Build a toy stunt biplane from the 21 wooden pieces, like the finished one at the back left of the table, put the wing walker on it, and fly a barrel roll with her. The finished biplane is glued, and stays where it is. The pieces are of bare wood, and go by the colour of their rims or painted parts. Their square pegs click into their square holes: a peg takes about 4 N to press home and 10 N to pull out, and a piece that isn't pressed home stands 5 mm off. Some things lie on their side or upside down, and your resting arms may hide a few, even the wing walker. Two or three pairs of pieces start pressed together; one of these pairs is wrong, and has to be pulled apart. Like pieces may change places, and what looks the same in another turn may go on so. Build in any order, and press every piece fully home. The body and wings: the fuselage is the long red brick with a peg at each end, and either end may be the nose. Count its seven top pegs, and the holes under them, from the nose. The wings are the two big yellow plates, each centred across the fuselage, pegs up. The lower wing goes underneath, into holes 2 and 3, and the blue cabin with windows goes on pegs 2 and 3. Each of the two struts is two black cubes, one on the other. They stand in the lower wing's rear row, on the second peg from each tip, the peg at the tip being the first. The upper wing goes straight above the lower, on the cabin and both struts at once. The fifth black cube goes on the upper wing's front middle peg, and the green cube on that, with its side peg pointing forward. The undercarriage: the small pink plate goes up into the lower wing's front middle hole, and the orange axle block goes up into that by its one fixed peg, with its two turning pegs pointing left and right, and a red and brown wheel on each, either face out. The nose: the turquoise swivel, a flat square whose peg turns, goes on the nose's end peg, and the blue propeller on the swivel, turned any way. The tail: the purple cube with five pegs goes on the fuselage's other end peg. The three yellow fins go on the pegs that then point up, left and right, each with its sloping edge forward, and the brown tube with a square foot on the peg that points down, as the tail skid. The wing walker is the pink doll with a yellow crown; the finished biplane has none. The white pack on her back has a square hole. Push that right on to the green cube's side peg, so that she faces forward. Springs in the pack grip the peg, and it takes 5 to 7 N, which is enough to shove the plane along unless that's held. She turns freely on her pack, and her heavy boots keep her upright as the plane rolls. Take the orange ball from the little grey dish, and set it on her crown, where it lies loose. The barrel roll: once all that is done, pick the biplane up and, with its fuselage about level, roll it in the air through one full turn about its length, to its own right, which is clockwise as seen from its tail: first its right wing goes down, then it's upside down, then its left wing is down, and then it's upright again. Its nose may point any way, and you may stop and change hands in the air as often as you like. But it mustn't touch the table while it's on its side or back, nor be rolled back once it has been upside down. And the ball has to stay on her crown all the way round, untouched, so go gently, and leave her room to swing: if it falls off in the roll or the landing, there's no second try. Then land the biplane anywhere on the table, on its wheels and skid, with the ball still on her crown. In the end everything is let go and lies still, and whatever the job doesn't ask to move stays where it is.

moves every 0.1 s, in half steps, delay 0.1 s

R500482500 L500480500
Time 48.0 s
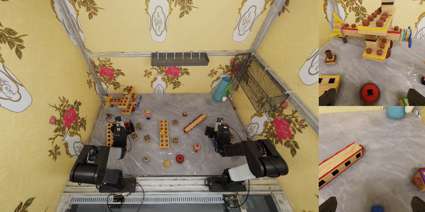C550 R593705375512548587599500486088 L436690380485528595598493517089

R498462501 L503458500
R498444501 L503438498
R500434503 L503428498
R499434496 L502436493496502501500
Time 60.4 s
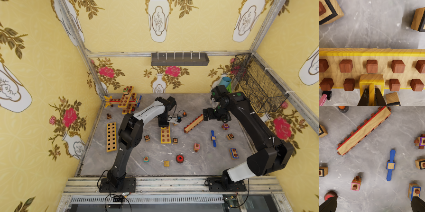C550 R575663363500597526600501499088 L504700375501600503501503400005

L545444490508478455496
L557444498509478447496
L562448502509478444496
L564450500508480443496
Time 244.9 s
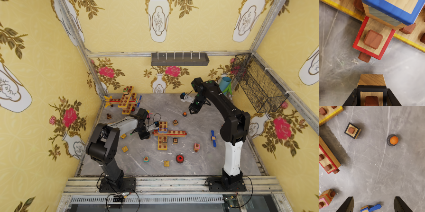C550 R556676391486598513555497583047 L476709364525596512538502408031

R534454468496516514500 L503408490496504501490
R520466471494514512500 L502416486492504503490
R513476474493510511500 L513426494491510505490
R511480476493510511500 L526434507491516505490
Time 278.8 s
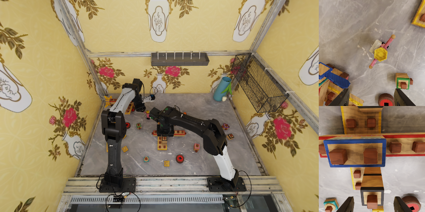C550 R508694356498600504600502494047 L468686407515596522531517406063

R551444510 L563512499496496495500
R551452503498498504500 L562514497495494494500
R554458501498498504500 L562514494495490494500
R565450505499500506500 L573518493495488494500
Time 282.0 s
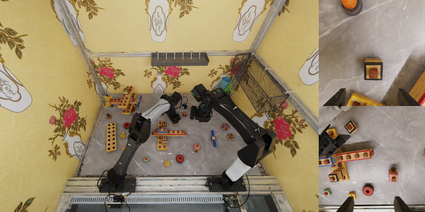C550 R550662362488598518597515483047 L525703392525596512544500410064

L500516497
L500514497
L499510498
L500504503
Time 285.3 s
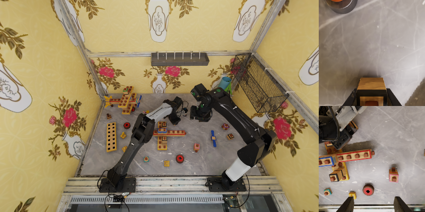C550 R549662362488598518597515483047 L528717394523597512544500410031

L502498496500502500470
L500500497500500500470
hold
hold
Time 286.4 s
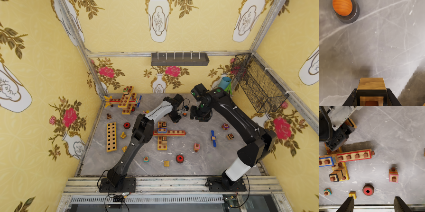C550 R549662362488598518597515483047 L528709393523597511539501408031

L413384467498550501490
L413396467500552497490
L438426467499542496490
L453466463498540497490
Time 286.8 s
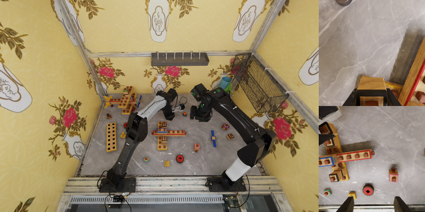C550 R549662362488598518597515483047 L516697391522597506522501402031

L464494464496536495490
L463504466496532495490
L470490481503528490490
L483470498507520487490
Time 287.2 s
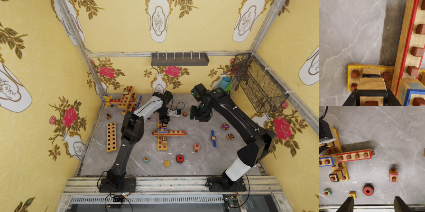C550 R549662362488598518597515483047 L508701384520598496504496400031

L495468504510512487490
L504474505509508488490
L504486502505506491490
L504490502503504490490
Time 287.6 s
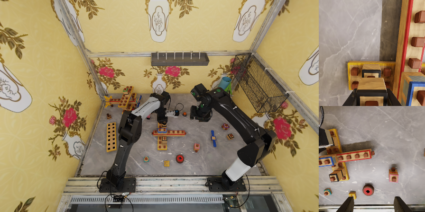C550 R549662362488598518597515483047 L507701384522598498500498400031

L504490502503504490490
L504490502503502490490
L503486500503502490490
L503480500501502492490
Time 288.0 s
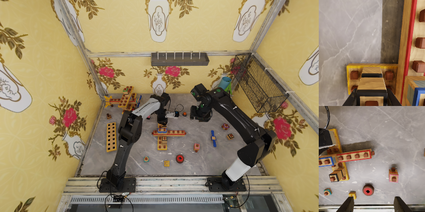C550 R549662362488598518597515483047 L507703384522597499499499400031

L503478500501502492490
L503478500501502492490
L503478500501502492490
L503478500501502492490
L502478499499500493490
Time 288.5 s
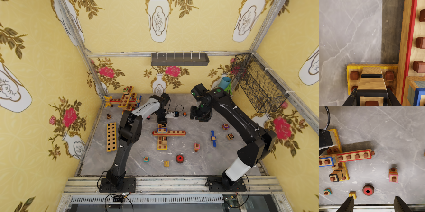C550 R549662362488598518597515483047 L507703384523597499498499400031

L502478499501500494490
L503480500
L503482500
L500488500
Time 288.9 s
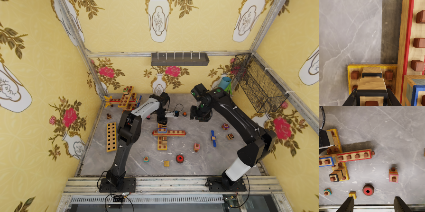C550 R549662362488598518597515483047 L508701384526597499498500400031

hold
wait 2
L497502502
hold
hold
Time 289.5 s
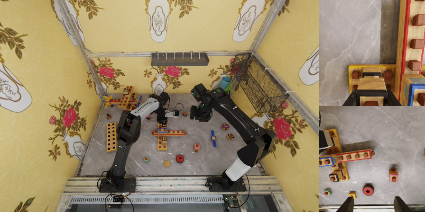C550 R549662362488598518597515483047 L508701384526597499498500400031

hold
hold
hold
L498504501
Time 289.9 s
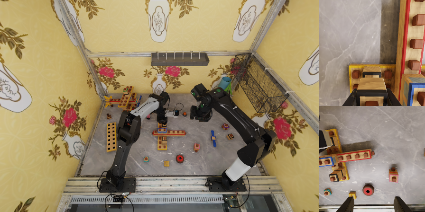C550 R549662362488598518597515483047 L508700384526596499498500400031

L498506501
L497506500
L496504501
L494504499499500498490
L494506499
L496508498
L499510496
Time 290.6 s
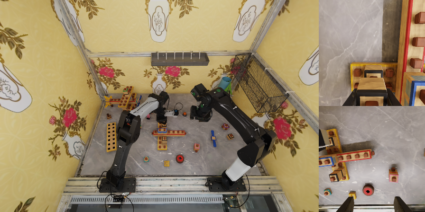C550 R549662362488598518597515483047 L507700385526597500499500400031

L502510493
L502510493
L503510495
L503510495
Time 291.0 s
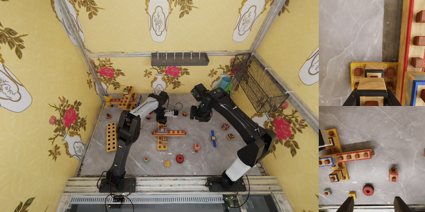C550 R549662362488598518597515483047 L507700385526597500499500400031

L503506495
L505504496
L505500496
L503500498
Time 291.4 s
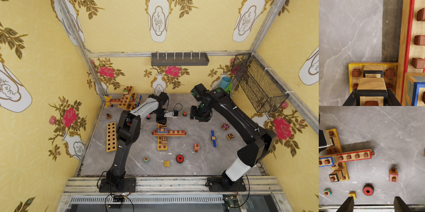C550 R549662362488598518597515483047 L507702385526597499498500400031

hold
hold
L500500497
L499502498
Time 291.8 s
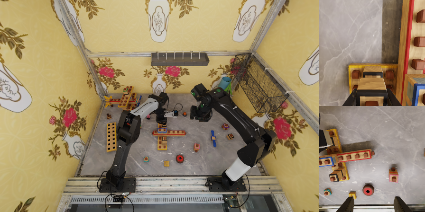C550 R549662362488598518597515483047 L507702384527596499498499400031

L500504500
hold
L498504501
L498504501
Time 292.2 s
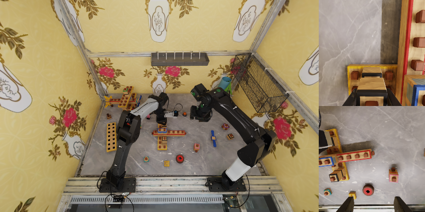C550 R549662362488598518597515483047 L507702384527596499498499400031

hold
hold
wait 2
L491528492496500508490
L484556482491500515490
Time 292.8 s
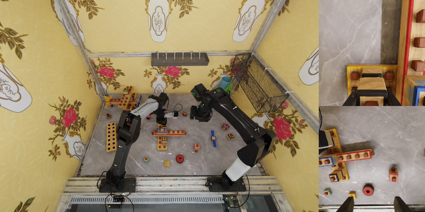C550 R549662362488598518597515483047 L507703384527596499498499400031

L482556481491500515490
L473564475486500518490
L466572470482500522490
L466568470482500522490
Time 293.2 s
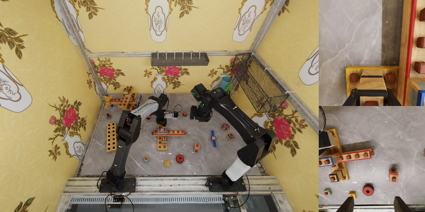C550 R549662362488598518597515483047 L507705384527596499498500400031

L469566474482500522490
L483536485490500513490
L499508498498500504490
L502498503500500500490
L505490506504500499490
L504492505
L502496503502500499490
L502494503
L502496503
L504494505
L504494505
L502496503
L504494505
L502496503
L502496503
L502496503
L502496503
L502496503
L502496503
L502496503
L501498502500500500517
L500500500500500500517
L500500500500500500516
L496506495
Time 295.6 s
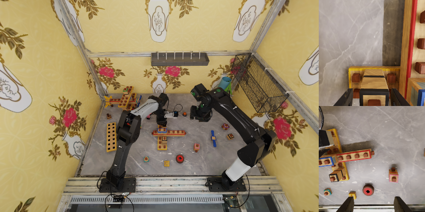C550 R549662362488598518597515483047 L507704385528596501498501400047

L489488496
L483470498
L479446496498500501540
L475432491498500501540
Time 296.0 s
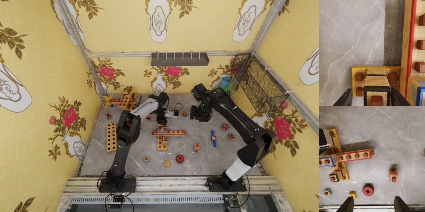C550 R549662362488598518597515483047 L508699386529596502497503400066

L470408488500498500523
L470386488500496497500
L447406494497482500500
L425436495491472505500
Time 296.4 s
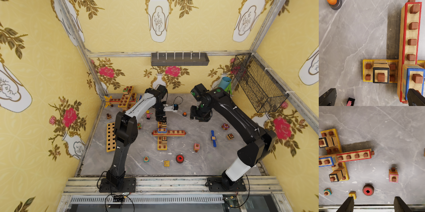C550 R549662362488598518597515483047 L506681389532594509499510401088

L423478492483470508500
L415504496479462509500
L412516498479458512500
L427516494480466510500
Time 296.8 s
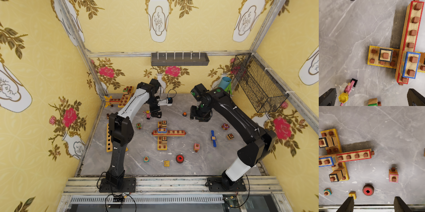C550 R549662362488598518597515483047 L495676390530595510515506401088

L419516495481462512500
L413516493481458512500
L430516492485466510500
L419516490483460511500
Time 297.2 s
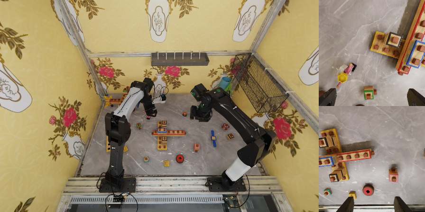C550 R549662362488598518597515483047 L484676392526596511532502405088

L416518490483458511500
L432520488483466511500
L422522485482462509500
L415522483480458510500
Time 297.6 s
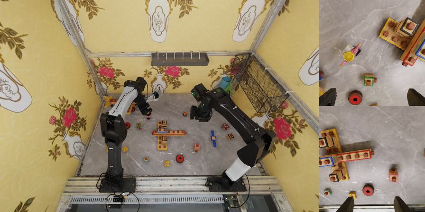C550 R549662362488598518597515483047 L474676393522597511548499412088

L403522480480450510500
L394520479479446512500
L395522473479446512500
L400524470479446512500
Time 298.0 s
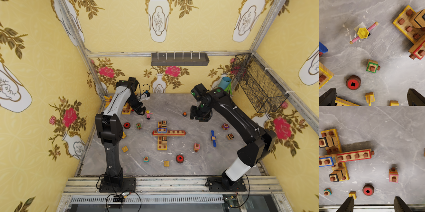C550 R549662362488598518597515483047 L462676393518598511565497424088

L400526464477446510500
L401526461477446510500
L404526459477446510500
L406526455476446511500
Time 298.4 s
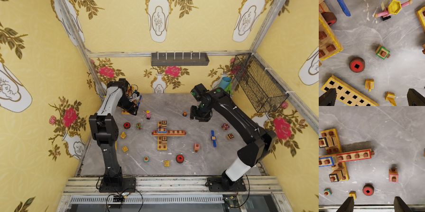C550 R549662362488598518597515483047 L445678391512599509584495446088

L410526451476446511500
L411528448475446510500
L411528443475446510500
L413528439475446510500
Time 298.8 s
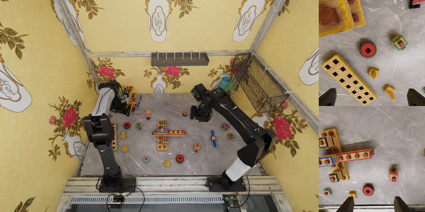C550 R549662362488598518597515483047 L432679387507600505595495470088

L418530435475446510500
L421532432475446510500
L424538433472446510500
L425542431471446508500
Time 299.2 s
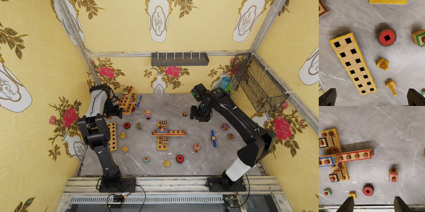C550 R549662362488598518597515483047 L419682381504600499600496497088

L437560433467452506500
L447578433461458503500
L465574446466470502500
L481582459466482499500
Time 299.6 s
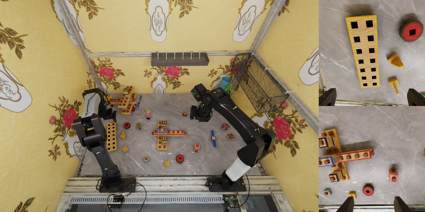C550 R549662362488598518597515483047 L411687375504600491598498518088

L491588466468490498500
L496590470469494496500
L498584468470496498500
L496572470473496498500
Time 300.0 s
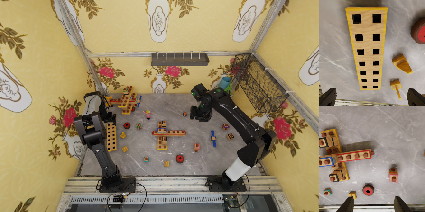C550 R549662362488598518597515483047 L410694374506599484598498521088

L496562470477496500500
L498556468479498499500
L497556467482498499500
L497554467482498499500
